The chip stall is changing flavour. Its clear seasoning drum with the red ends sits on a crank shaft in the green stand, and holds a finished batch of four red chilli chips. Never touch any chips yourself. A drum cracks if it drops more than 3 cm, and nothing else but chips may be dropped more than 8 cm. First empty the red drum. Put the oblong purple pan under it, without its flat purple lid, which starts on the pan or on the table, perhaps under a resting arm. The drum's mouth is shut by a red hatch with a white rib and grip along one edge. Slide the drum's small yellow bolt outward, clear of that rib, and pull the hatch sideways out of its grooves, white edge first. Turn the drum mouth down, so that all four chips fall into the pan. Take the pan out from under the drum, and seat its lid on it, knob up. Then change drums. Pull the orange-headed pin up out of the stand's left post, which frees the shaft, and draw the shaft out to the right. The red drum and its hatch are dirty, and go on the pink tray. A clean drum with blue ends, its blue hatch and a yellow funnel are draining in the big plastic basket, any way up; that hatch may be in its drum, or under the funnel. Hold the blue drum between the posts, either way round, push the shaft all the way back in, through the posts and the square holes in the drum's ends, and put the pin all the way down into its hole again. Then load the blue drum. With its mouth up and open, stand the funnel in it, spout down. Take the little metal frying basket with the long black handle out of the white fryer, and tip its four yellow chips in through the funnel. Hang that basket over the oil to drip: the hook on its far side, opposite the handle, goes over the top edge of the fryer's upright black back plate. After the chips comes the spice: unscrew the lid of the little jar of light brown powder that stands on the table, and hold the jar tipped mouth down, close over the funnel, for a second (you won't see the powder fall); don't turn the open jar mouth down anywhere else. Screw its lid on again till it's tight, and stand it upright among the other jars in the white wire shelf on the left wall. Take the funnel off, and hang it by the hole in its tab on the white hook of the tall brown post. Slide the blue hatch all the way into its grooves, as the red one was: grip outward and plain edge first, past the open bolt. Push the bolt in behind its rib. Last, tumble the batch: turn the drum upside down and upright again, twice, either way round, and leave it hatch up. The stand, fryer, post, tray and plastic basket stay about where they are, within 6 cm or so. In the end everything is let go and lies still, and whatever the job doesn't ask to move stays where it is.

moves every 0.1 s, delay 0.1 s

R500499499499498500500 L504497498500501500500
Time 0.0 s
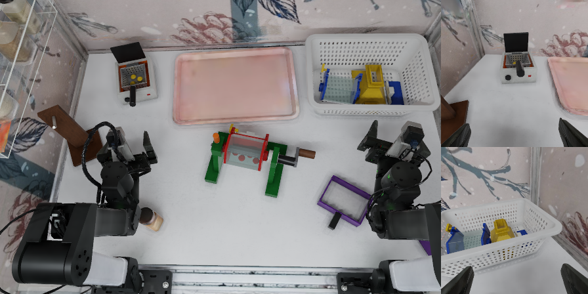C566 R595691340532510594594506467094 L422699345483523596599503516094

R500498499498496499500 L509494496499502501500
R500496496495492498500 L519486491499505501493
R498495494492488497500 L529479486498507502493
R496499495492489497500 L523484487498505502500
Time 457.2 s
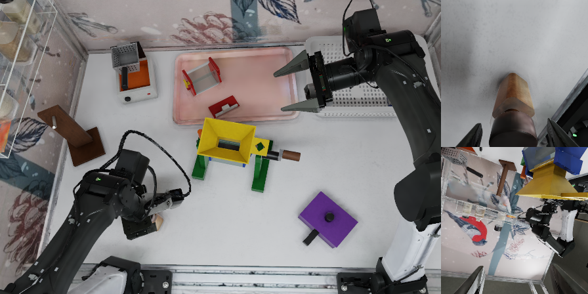C566 R520649342404528491518530406070 L437708290499600499530500405068

hold
hold
hold
hold
R500499499502499500500 L500500500501500499460
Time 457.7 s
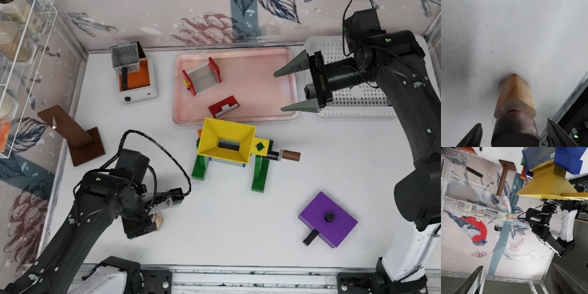C566 R520649342404528491518530406070 L438708290499600500531500405068

R500499499504499500500 L500500500501500500460
R500499497511498501500 L501500500500500500460
R500498496517497502500 L501500500500500500460
R500497493523496502500 L500500500500500499460
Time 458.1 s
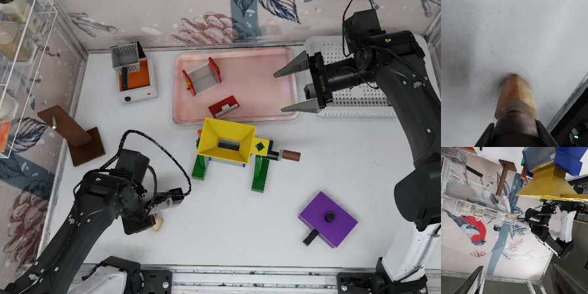C566 R520650341404528491519532407070 L438709290499600500531500405041

R500491492529495503500 L500499500500500499460
R500489492532494503500
R500490492534494503500
R499493493534495502500
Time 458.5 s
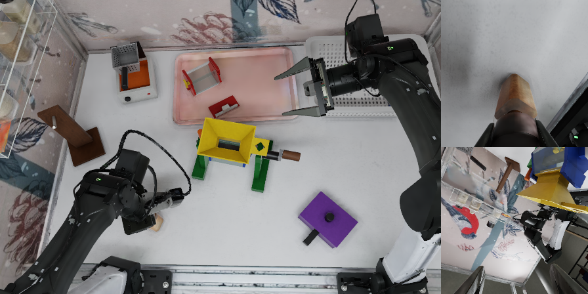C566 R520650339404528492521551417070 L438709290499600500531500405041

R499495492534495502500
R498493492535495502500 L501495500
R498492493535494502500 L501490500
R498493493535494502500 L503476500
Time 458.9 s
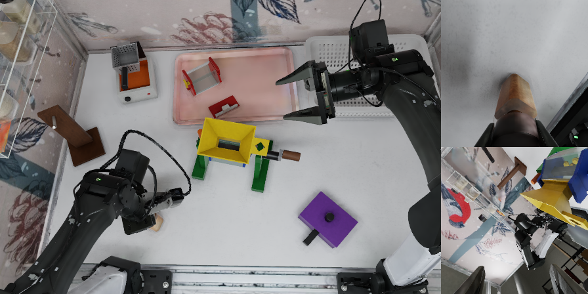C566 R521649336404528495524572435070 L438709290500600500531500405041

R498493493535494502500 L505463502501500499490
R498495492533495501500 L513455506504500497490
R498494493531495501500 L520455504504499495490
R498493494528496501500 L524460500503499494490
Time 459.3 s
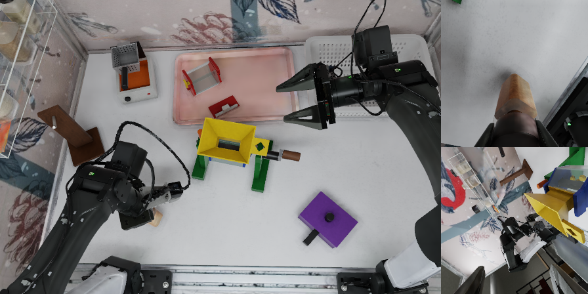C566 R521649334404528498526586457070 L440699292501600502531502405041

R498494496527496501500 L527461500503497493490
R498495495525497501500 L529462502503496492490
R498495495525497501500 L531461503504496491490
R498495496521498501500 L525470503503496493490
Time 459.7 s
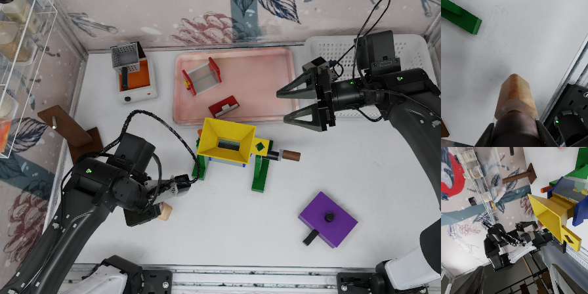C566 R520649332404527499527593475070 L448688293508600506530504405041

R498493497522498501500 L525471504503496493490
R499494496522497501500 L527469505503496493490
R499495495523497501500 L532463507504496491490
R499495496520498500500 L526469507504496492490
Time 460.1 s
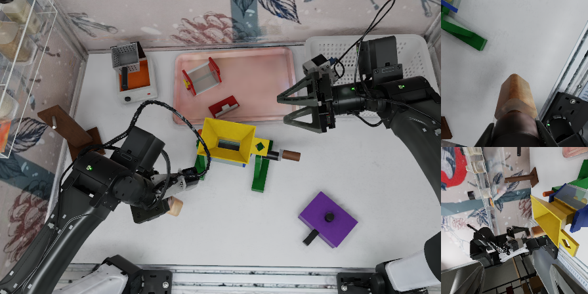C566 R521649330404527501526596490070 L456680293513599508532504405041

R498495495521498500500 L526469506504496492490
R498494495522498501500 L528468506504496492490
R498495494523497501500 L533462508506497491490
R499494496520498501500 L527468508506497492490
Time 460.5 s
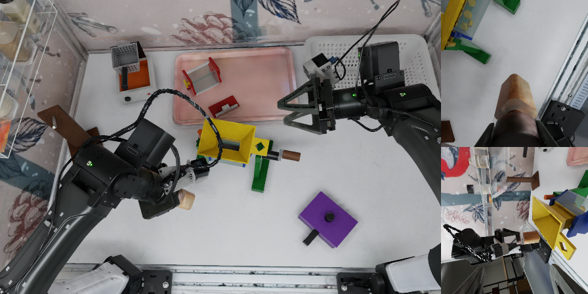C566 R521649329404526503526596504070 L464671295519597511533504406041

R499494497521498500500 L526468508505496492490
R499495496522498500500 L528467508505496491490
R499495495524498500500 L533461509506497490490
R498495495520498501500 L527467508506497491490
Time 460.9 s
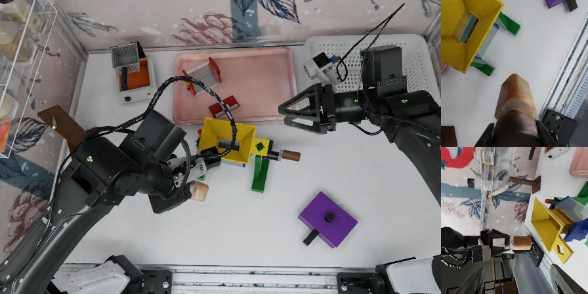C566 R521649327403526504526595518070 L472662296526595515535506407041

R498494496521498501500 L528468508506497491490
R499495496522498501500 L530468509506496491490
R499495495524498501500 L536464511507497489490
R499495496520498500500 L528470511506497491490
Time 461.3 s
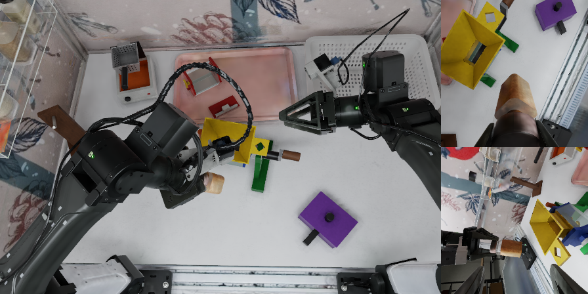C566 R521649325403525505525591532070 L481654297532593519537506407041

R499494496522498500500 L531476513507496489490
R499495496523498500500 L537480514507495486490
R499496494524498501500 L546480516508496483490
R499495492528498501500 L549479520509495481490
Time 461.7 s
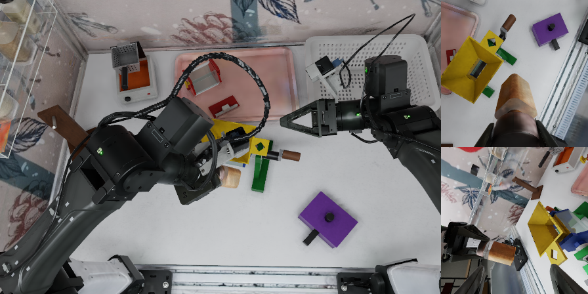C566 R521649324403524507525586544070 L487650298537591520538505408041

R499495491531497501500 L550480522510495480490
R499494491534497501500 L540482519509496483490
R500494491535497501500 L529484515507497487490
R500495491536498501500 L520486512506498491490
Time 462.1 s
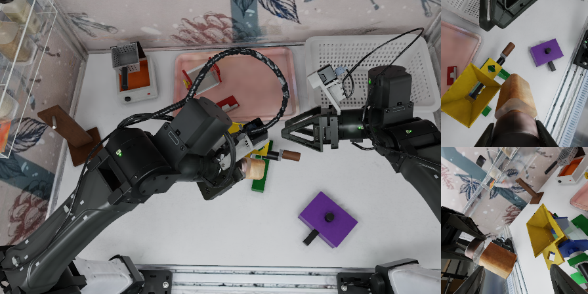C566 R521650320403522509523573565070 L499648301548584525542503409041

R500495492536498501500 L515487510506499492490
R500495492536498501500 L513487508505499493490
R500495492536498501500 L512487507505500494490
R500496491536498501500 L512487507505500494490
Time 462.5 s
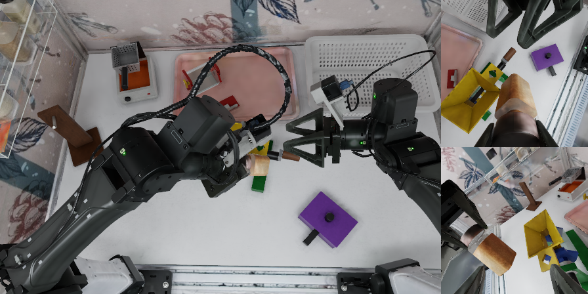C566 R522650316403520511520552583070 L500648302549583526543503410041

R500496491536499501500 L512488507505500494490
R501496491536499501500 L511487507505500494490
R501496491536499500500 L511487506505500494490
R501495491536500500500 L511487506505500494490
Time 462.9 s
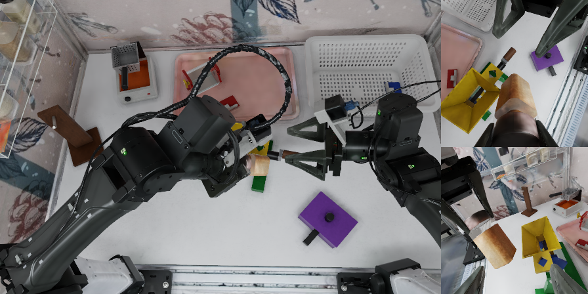C566 R522651312402517514518526595070 L501648302549583526543503410041

R501496491536500500500 L511487506505500494490
R501498490535500501500 L511487506505500494490
R502498491535500501500 L511487506505500494490
R502498491535500501500 L510487506505500494490
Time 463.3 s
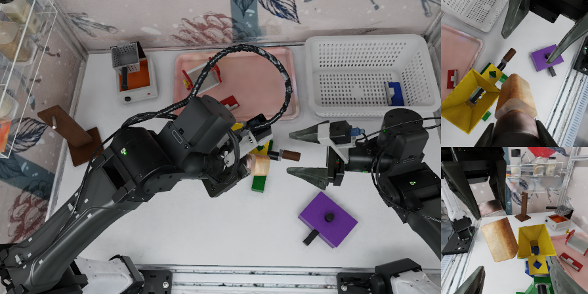C566 R523652308402513516516497599070 L501648303550583526543503410041

R502496490535501501500 L508489505504499495490
R496496493530501501500 L505491504503499497490
R491495497524501501500 L503493503503499498490
R489495501518502501500 L502494503
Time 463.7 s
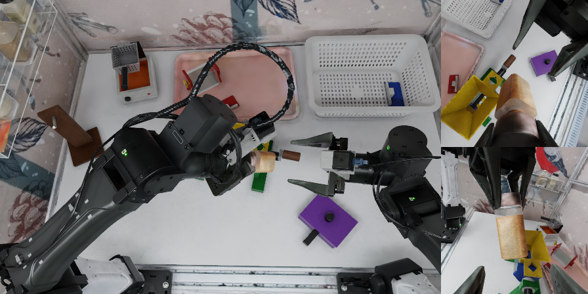C566 R523653304402509517514471595070 L503646303552581528543503410041

R492497504513503501500 L501494503
R493499505509504501500 L501494503
R493499506506504501500 L501495503
R491499506505503501500 L500495503
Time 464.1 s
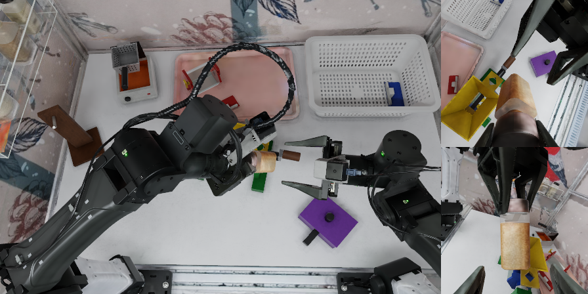C566 R520653303402508517513462591070 L503646303553580528543503410041

R491499506504503501500 L500495503
R494498506503503501500 L500495503
R497497505503503501500 L500495503
R499496505504503501500 L500495503
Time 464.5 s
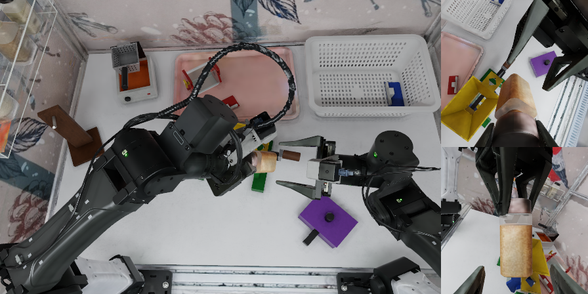C566 R518654304402508517513460591070 L503646303553580528543503410041

R499496504503503501500 L500495503
R499496504503503501500 L500495503
R499496503503502501500 L500495503
R499496503503502501500 L500495502
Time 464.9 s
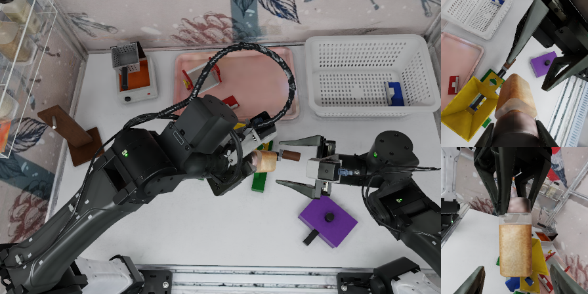C566 R518654304402508518513460591070 L504646303553580528543503410041

R499496503503502501500 L500496501
R499496503503502501500 L500496501
R499496503503502501500 L500496501
R499496503503502501500 L500496501
R499496502503502501500 L500496501
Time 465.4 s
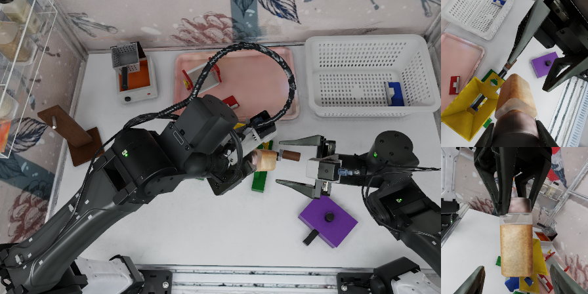C566 R517653304402508518514460591070 L504646304553580529543504410041

R500497502 L500496501
R500498501 L500497501
L500498500
hold
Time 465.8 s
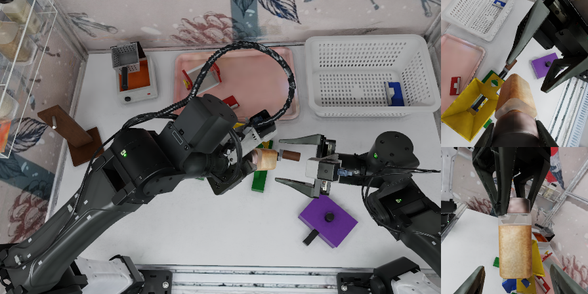C566 R517653305402507519515458590070 L504645304553579529544504410041

hold
R498500500
R496500501
R490500502
R485501504
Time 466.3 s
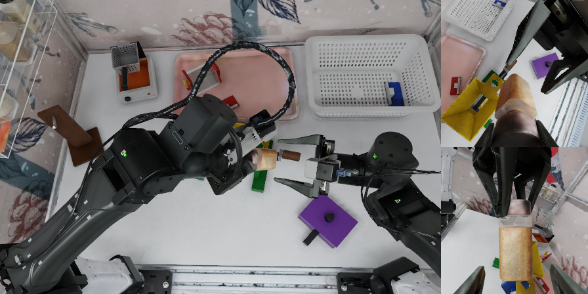C566 R516653305402506519515457589070 L504645304553579530544504410041

R482500505
R484497506
R487492507
R491489507502502502500
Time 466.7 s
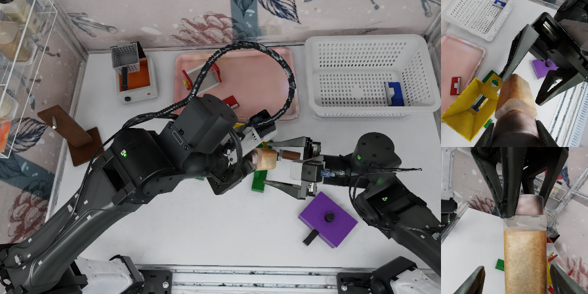C566 R511656305402509518513459590070 L504645304553579530544504410041

R492488506502501503500
R492489505501501503500
R491490505
R493490505
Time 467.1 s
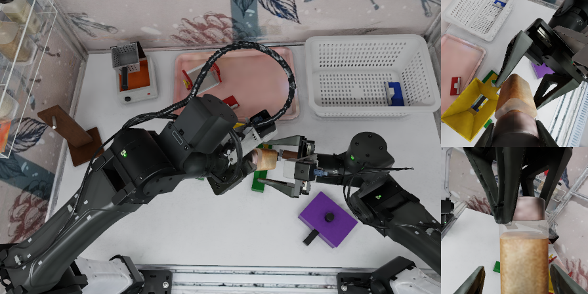C566 R508656306402508519514458590070 L504645304553579530544504410041

R494489505
R495489504
R496490504
R498490503
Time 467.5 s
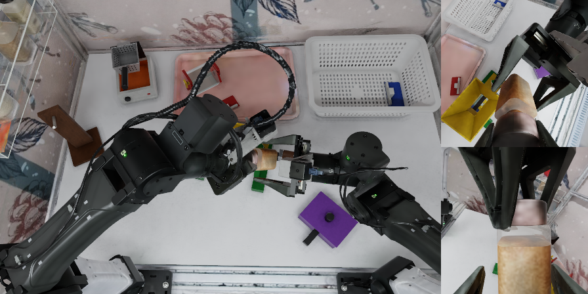C566 R507656306402508519514458590070 L504645304553579530544504410041

R499491503
R499491503
R499490503
R499491503
R499491503
R499491503
R499491503
R499491503
R499492502
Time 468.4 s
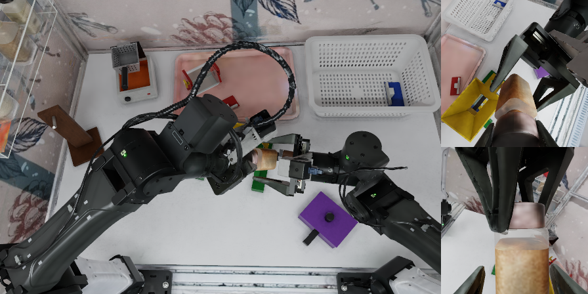C566 R506655307402507519514458589070 L504645304553579530544504410041

R500496501
hold
hold
hold
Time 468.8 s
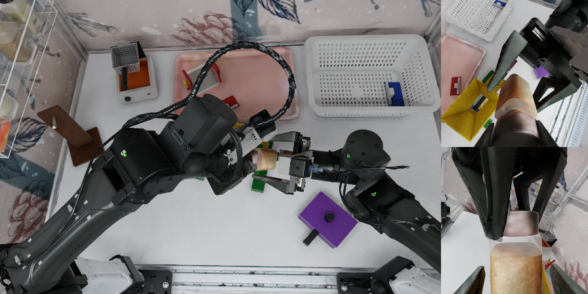C566 R506653307402506519515458589070 L504645304553579530544504410041

R500500501500500500460
R500500500500500500460
R500500500500500500460
R500500501500500500460
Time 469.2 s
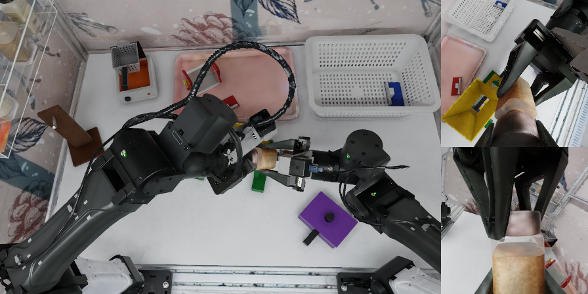C566 R506653307402506519515458590041 L504645304553579530544505410041

R500500501500500500460
R500500501500500500460
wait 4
L500501499498499499490
L500501499497497498490
L500501499493492496490
L500501500490488495490
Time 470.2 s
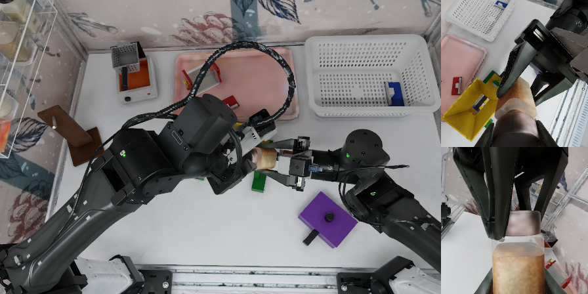C566 R506653307402506518514458590041 L504645304553579530545505411041

L500501500486482492490
L500500500484478491490
L500500501483476490490
L500500501482475489490
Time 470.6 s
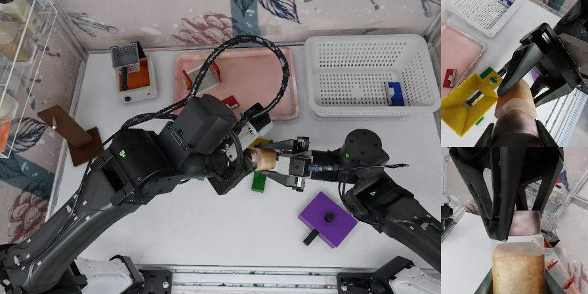C566 R506653306402506517513460591041 L503645304553579530555495416041

R501499502502502500490 L501500502481472488490
R502497505504504500490 L502499503480469487490
R502496507506505500490 L502498505478466485490
R502495509507506501490 L502497507477463484490
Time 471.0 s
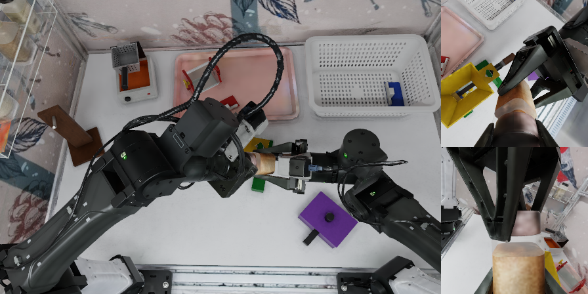C566 R505654304401508513509464593041 L503646302552581528564485425041

R503494510507507501490 L503496508477463483490
R503494510508506501490 L503496508477463483490
R503494510508506501490 L502496508478464484490
R503494509507506501490 L502497507478465484490
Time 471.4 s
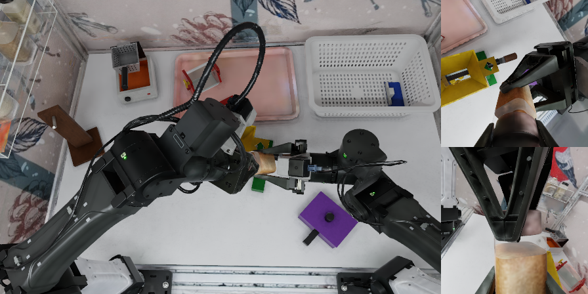C566 R505655304401508513509465593040 L503646302552581528578469445041

R503494510508506501490 L502496507478463483490
R503493511509507501490 L502495508477460481490
R503493512510507501490 L502494509477460481490
R503493511509507501490 L501494507479463482490
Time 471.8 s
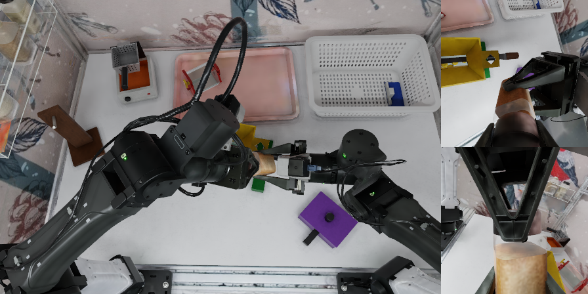C566 R505654304401508514510464593040 L503646302552580528585455471041

R503497506504504500490 L501497503481470486490
R503498504504503500490 L500497501481471485490
R503498504504502500490 L500496500481471485490
R503498503504502500490 L500496500481472486490
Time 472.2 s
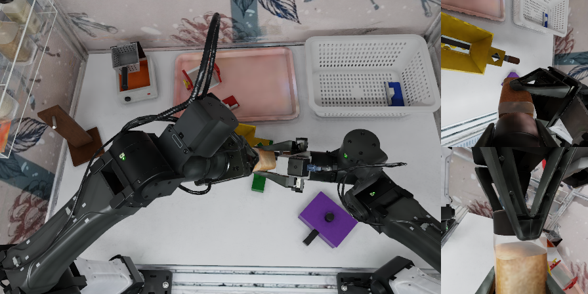C566 R505654306402507517513460591040 L503645303552579531583444503041

R502499502 L499496499482474487490
R502501501 L498498499483476489490
R502501500 L497498499485480491490
R502501499 L498499499487484493490
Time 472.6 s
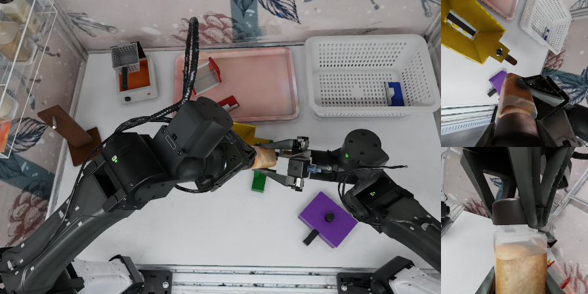C566 R506653307402506519514457589040 L502643303554578533571437533041

R502501499 L497497498490490496490
R501501498 L495495496493494498490
R501501498 L492491494495497499490
R501500496 L487494492495498503490
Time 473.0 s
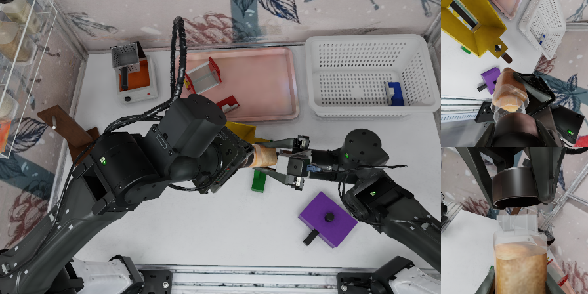C566 R506653308402507521516457589040 L502638302557575534561434544041

R500500495499497501490 L482497490495499505490
R500499495499497501490 L481498489495500506490
R500499494499497501490 L483505491494500507490
R500499494499497501490 L486509493494500508490
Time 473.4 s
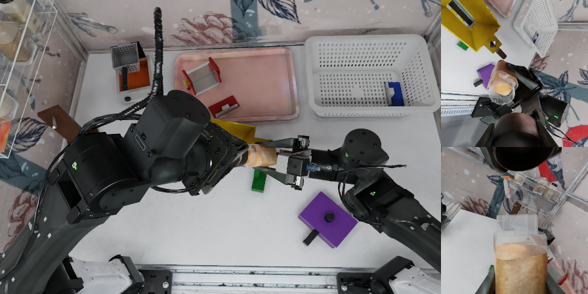C566 R506653308403507521516457589040 L499630300560573534559432543041

R500499494499497501490 L489514497494499508490
R500499494499497501490 L492517499495499508490
R500499494499497501490 L494519500495499508490
R500499495499497501490 L495519501495499508490
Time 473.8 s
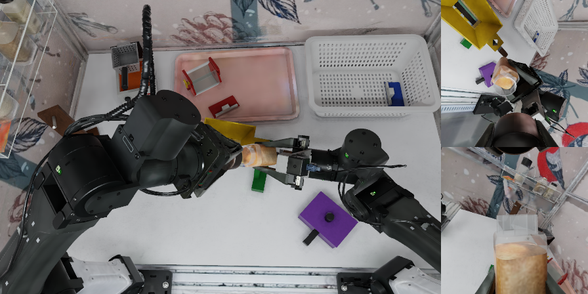C566 R506653308403507522517457589040 L497629298559573534559432544041

R500499495 L496518501495500507490
R501499496 L496518501495500507490
R501499496 L497517502495500507490
R501500496 L496517502496499507490
